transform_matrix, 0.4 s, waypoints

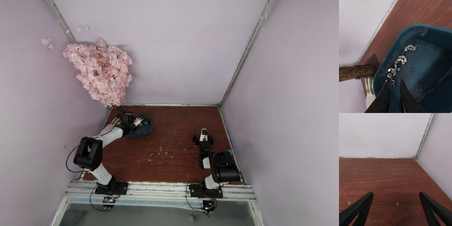R 363 -318 111, 97 -13 -22, -12 -99 7, 93. L 452 226 105, 69 -2 -72, -55 -65 -51, 18. Camera -101 -86 930, 63 3 -77, 3 -100 -1
right matrix: 0.232 -0.119 0.965 0.363 0.045 -0.990 -0.133 -0.318 0.972 0.074 -0.224 0.111; gripper: 0.093
left matrix: 0.466 -0.555 0.689 0.452 -0.756 -0.654 -0.016 0.226 0.460 -0.514 -0.724 0.105; gripper: 0.018

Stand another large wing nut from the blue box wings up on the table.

right matrix: 0.231 -0.119 0.966 0.363 0.045 -0.990 -0.133 -0.318 0.972 0.074 -0.223 0.111
left matrix: 0.479 -0.436 0.762 0.482 -0.671 -0.741 -0.002 0.240 0.566 -0.511 -0.648 0.089
